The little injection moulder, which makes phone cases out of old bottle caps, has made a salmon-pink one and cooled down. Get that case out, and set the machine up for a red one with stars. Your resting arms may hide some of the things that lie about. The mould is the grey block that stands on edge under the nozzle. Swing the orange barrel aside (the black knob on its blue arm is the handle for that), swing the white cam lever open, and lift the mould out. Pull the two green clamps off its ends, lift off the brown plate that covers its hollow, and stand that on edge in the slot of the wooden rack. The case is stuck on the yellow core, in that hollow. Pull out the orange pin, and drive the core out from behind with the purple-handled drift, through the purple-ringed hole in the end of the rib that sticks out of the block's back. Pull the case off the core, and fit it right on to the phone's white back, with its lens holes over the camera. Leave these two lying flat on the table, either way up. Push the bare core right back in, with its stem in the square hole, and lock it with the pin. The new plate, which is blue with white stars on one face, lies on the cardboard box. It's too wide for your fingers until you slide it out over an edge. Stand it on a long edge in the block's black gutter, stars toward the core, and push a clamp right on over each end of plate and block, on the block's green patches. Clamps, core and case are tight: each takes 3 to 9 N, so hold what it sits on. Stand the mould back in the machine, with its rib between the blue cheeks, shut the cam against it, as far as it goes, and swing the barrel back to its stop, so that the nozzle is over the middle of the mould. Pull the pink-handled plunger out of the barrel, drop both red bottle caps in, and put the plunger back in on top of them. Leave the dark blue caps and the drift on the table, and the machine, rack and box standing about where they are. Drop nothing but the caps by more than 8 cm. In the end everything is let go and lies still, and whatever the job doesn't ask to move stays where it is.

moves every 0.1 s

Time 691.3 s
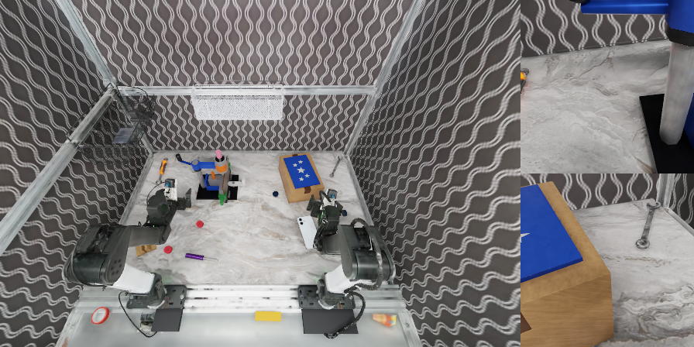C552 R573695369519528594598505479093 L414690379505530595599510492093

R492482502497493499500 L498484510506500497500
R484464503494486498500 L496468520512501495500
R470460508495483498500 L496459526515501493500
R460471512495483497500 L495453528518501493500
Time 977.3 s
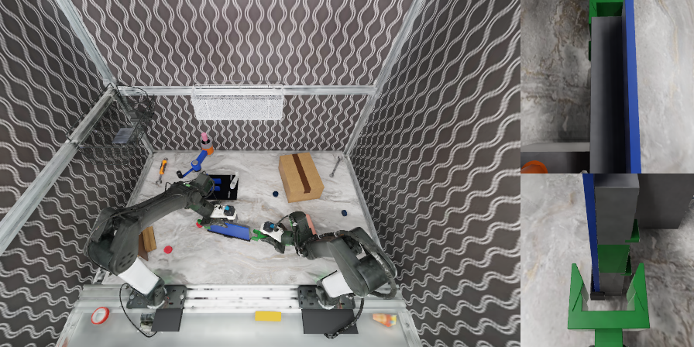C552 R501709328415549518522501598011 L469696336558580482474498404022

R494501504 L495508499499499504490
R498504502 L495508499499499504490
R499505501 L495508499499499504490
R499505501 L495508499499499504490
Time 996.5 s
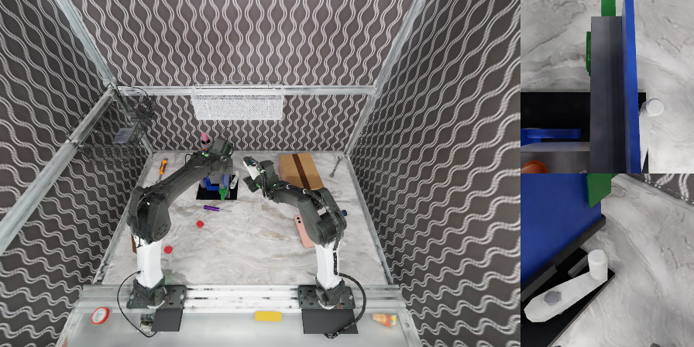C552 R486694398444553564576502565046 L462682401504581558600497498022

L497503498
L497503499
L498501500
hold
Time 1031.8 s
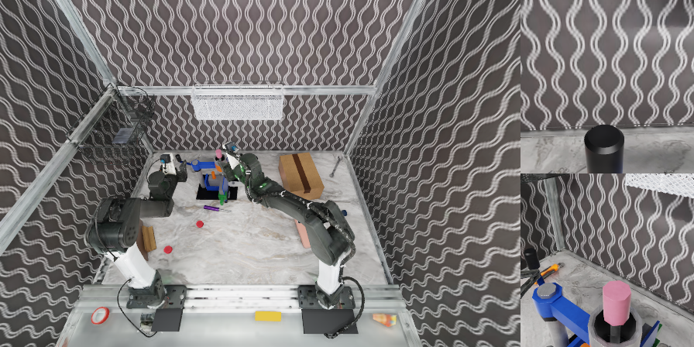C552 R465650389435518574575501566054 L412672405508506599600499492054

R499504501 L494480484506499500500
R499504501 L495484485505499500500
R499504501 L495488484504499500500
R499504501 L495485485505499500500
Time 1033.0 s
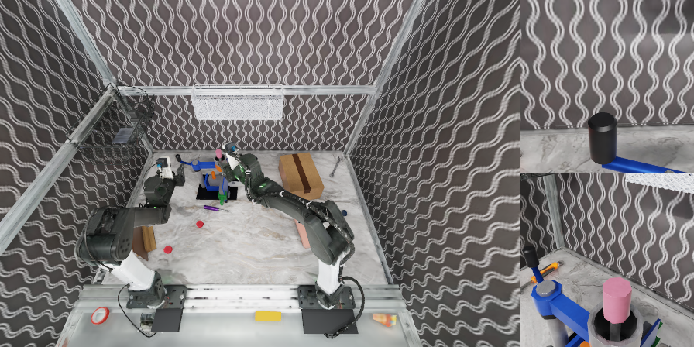C552 R465651389435518574575501566054 L412670398508505600600499492054

L494489495504498500500
L494489496504499500500
L495490498503499500500
L497495499
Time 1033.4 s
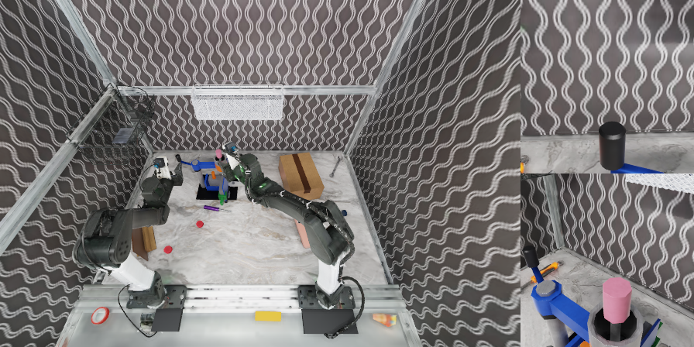C552 R465651389435518574575501566054 L411667397507502600600499493054

hold
hold
L501502500
L501502500
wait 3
R496509511499499499500 L501508488496497498500
R492518522498499498500 L501516475492493496500
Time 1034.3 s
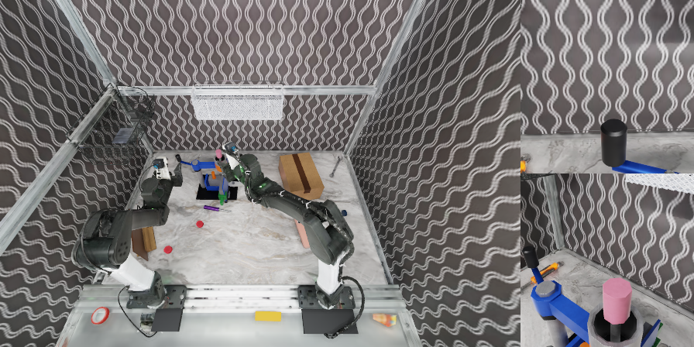C552 R464653390435519574575501566054 L410668395505503600600499495054

R488525533498499498500 L500521465489489495500
R490515526 L501516475491491496500
R493496520 L498520475490490496500
R492478514505500503500 L495527471487488495500
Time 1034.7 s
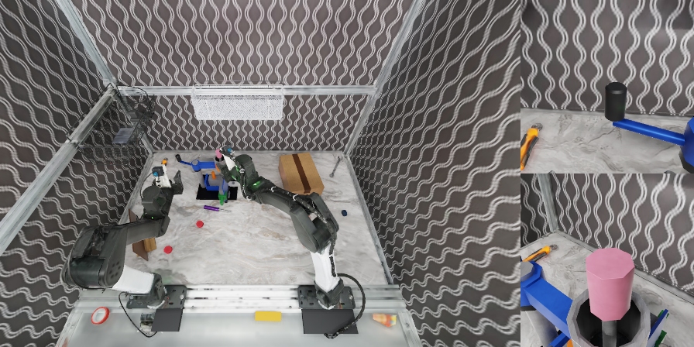C552 R460662397436523573575501566054 L411670385498509600600495503054

R489469513506500504500 L496532463485486494500
R489480513504500502500 L496531460484485494500
R491492514 L494533460484484495500
R492500514 L492536459482484495500
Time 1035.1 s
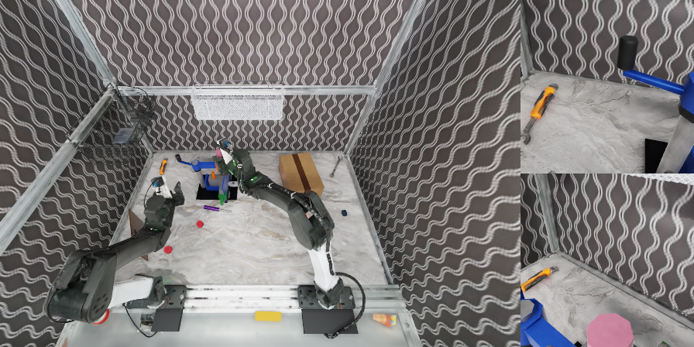C552 R458656400435518574575501566054 L411674375489518598599491513054

R495501510 L491539458481484495500
R498498506 L491540456481483496500
R500495504 L491540456481483496500
R501492503 L490542454480483497500
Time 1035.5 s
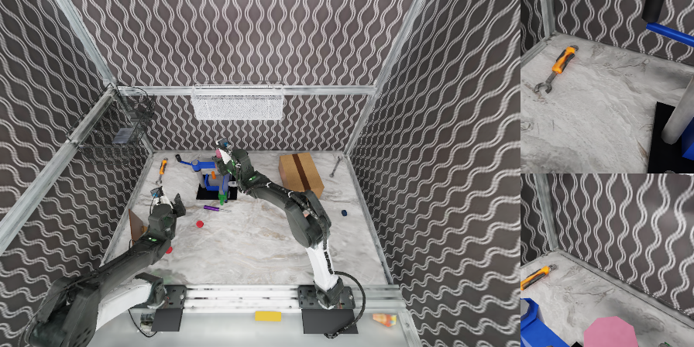C552 R456659402435519574575501566054 L412681361479531593595486526054

R501492503 L488542452479482497500
R501493503 L488542450479482498500
R501494503 L487542448478482499500
R500497502 L486540447479482500500
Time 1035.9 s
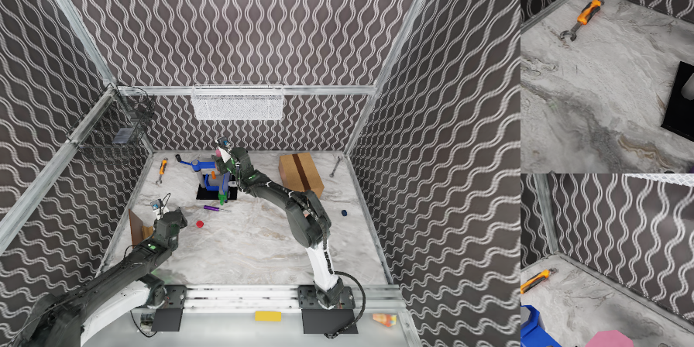C552 R456656402435518574575500566054 L412690349472546584591485539054

L485535448480482500500
R500502500500500500460 L486530448481481500500
R500502500500500500460 L485526448482481500500
R500502500500500500478 L484525447482481501500
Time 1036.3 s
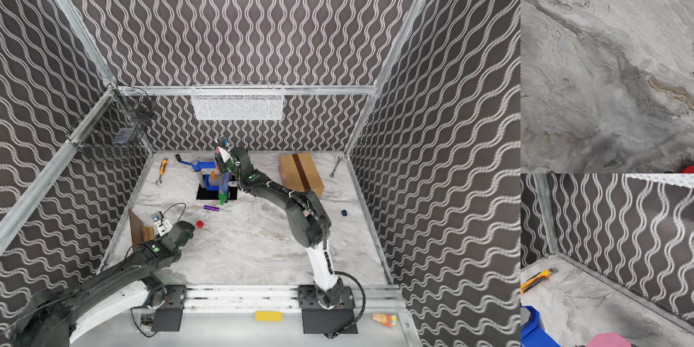C552 R456656402435518574575500566022 L413699336467561572585486551054

R500502500500500500492 L481524445483481502500
R500502500500500500492 L480522444484481504500
R500502500500500500492 L480518447485482504500
R497502496500499500490 L481510461489485505500
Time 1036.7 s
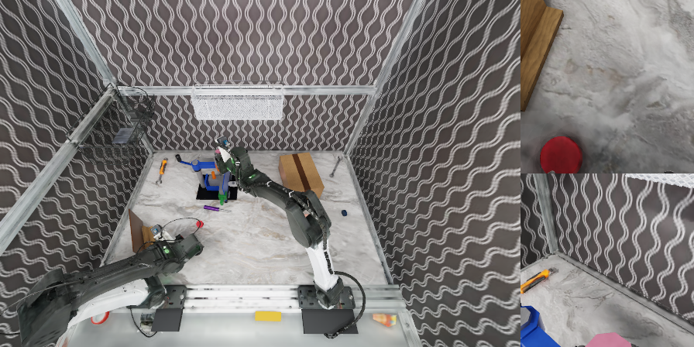C552 R456656402435518574575500566022 L413707323461571559577490563054

R495501493500498500490 L481503474492488506500
R494501491500497500490 L483498483494492507500
R493500490499496500490 L485497487494496508500
R494500490499497500490 L486497488493499509500
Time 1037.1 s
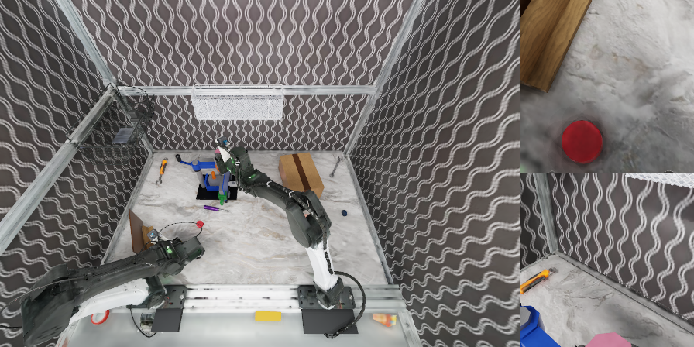C552 R456656402435518574575500566022 L411707320458572555572488569054

R494500491499497500490 L487497489493500509500
R494500491499497500490 L488497490494500509500
R494500491499497500490 L489498491494500508500
R500487493501499501490 L490499493496500506500
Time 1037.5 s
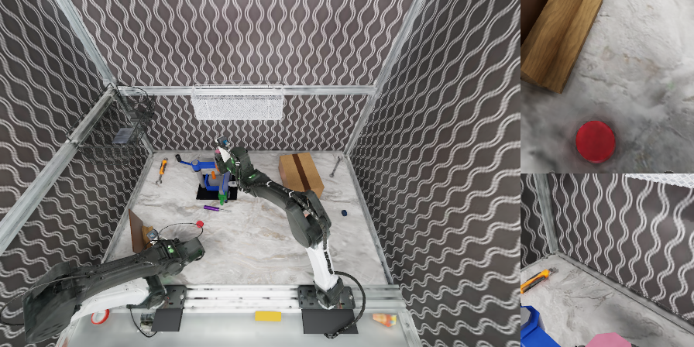C552 R456656402435518574575500566022 L410707319455572553572494569054

R507473495502501502490 L492499495497500505500
R507473496502501502490 L495499497498500503500
R507462495502501502490 L497499499
R506451494502501502490
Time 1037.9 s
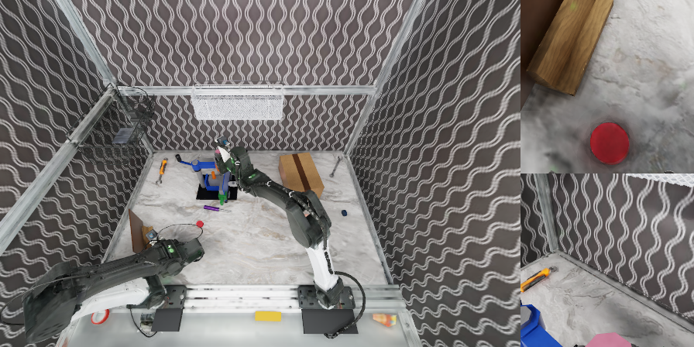C552 R456656402435519574575500566022 L408707317453572551572498570054

R507440494503501503490
R508429494504501504490
R506434496504501503490
R504442498503501502490
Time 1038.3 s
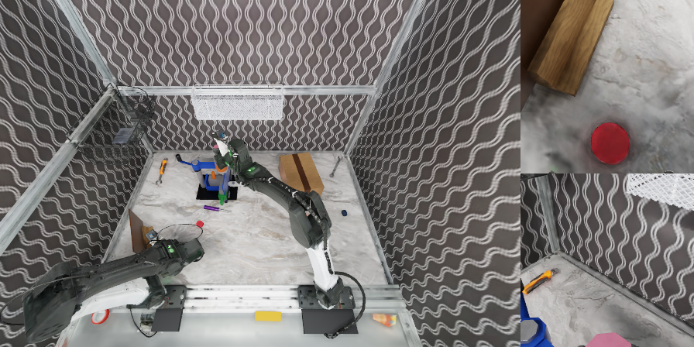C552 R455648403436522573575500566022 L408707317452572551572498570054

R505441497503501503490
R505440497504501503490
R505452497503501503490
R505466497503501503490
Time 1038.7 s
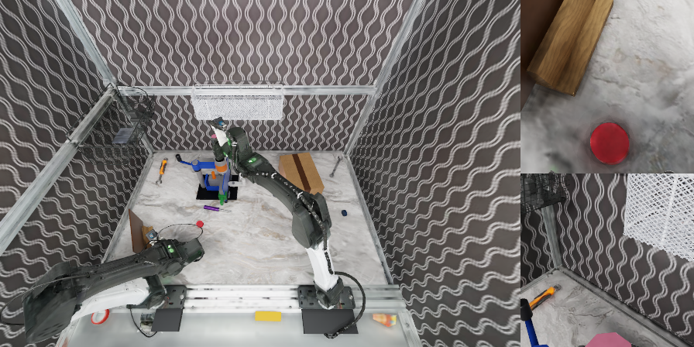C552 R455636403435520574575500566022 L408707317452572551572498569054

R504482497
R504487498
R517485490502500502490
R529483482503500503490
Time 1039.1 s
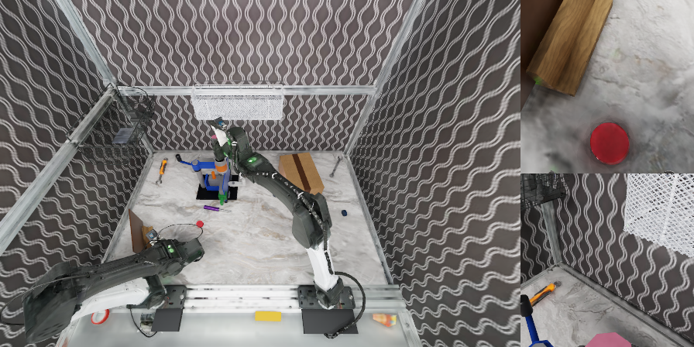C552 R456637402436522573575500566022 L408707318453572551572499569054

R532481480504500503490
R537473477505500504490
R537474481505500504490
R535476482505500504490
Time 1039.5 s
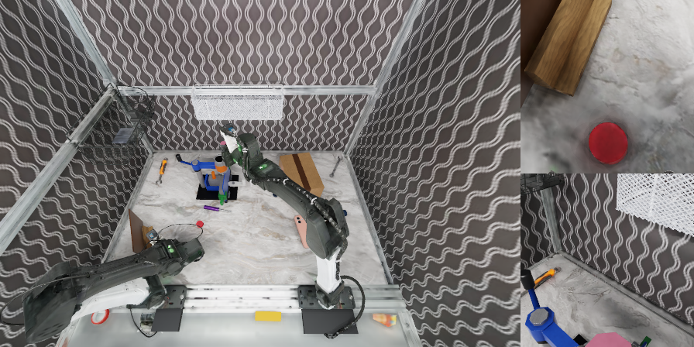C552 R466639395436525573575501566022 L408707318453572551572498569054

R525474487506500504490
R521472488507499505490
R518472489507499505490
R520474488507499505490
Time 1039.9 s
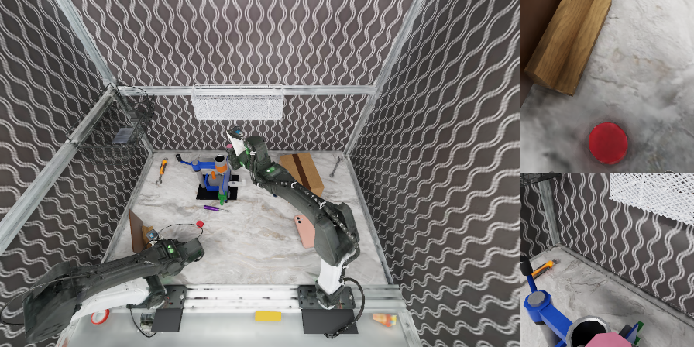C552 R471639392436526573575501566022 L408707318453572551572498569054

R520471490507500505490
R517471490507500505490
R515471491507500505490
R514473491507500505490
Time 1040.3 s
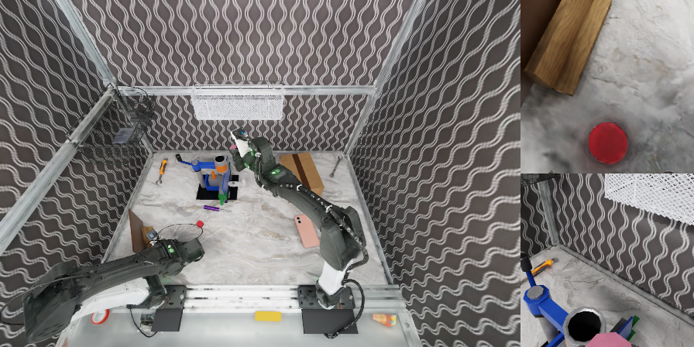C552 R475638390436525573575501566022 L408707318453572551572498569054

R515475492507500504490
R515475493507500504490
R512474494507500504490
R509473495507500505490
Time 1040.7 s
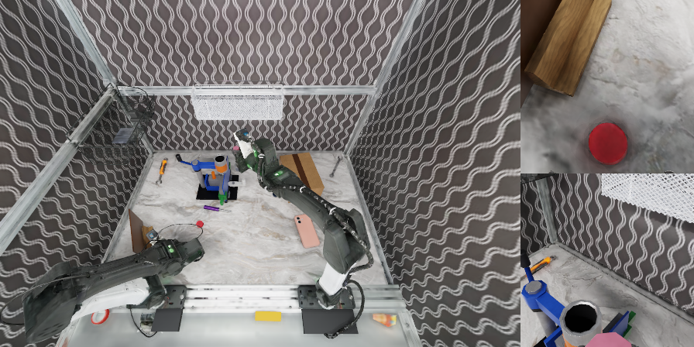C552 R477639389437525573576501565022 L408707318453572551572498569054

R507474496507500505490
R507475496506500505490
R507476496506500504490
R507476496506500504490
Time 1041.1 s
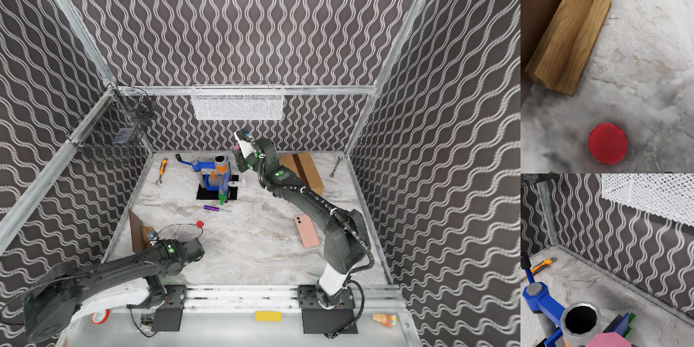C552 R477638389436524573576501566022 L408707318453572551572498569054

R506477496506500504490
R504483498504500503490
R501493499
R500502501
